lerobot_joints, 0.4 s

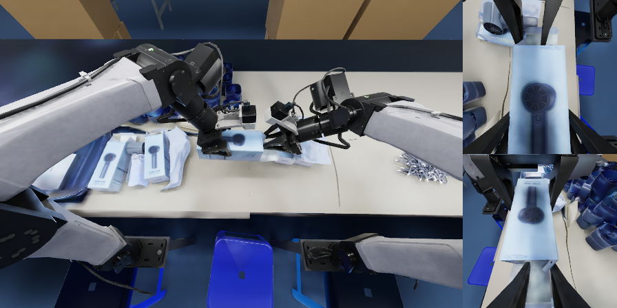R joints 16 90 66 -41 -51 -60, 295 -88 173, 4 82 -56, 100 -5 -1, 32. L joints -36 103 96 -66 25 50, 281 22 187, -2 -48 -88, -100 0 3, 70. Camera 51 7 555, 46 1 -89, 1 -100 -1
{"right_j1.pos": 15.7, "right_j2.pos": 89.6, "right_j3.pos": 65.9, "right_j4.pos": -41.3, "right_j5.pos": -50.6, "right_j6.pos": -59.7, "right_grip.pos": 35, "left_j1.pos": -36.3, "left_j2.pos": 102.6, "left_j3.pos": 96.3, "left_j4.pos": -66.0, "left_j5.pos": 24.6, "left_j6.pos": 49.8, "left_grip.pos": 76}

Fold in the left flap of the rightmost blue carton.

{"right_j1.pos": 15.6, "right_j2.pos": 89.1, "right_j3.pos": 66.0, "right_j4.pos": -41.5, "right_j5.pos": -54.9, "right_j6.pos": -60.3, "right_grip.pos": 34, "left_j1.pos": -36.2, "left_j2.pos": 102.8, "left_j3.pos": 96.6, "left_j4.pos": -65.2, "left_j5.pos": 24.9, "left_j6.pos": 49.8, "left_grip.pos": 73}
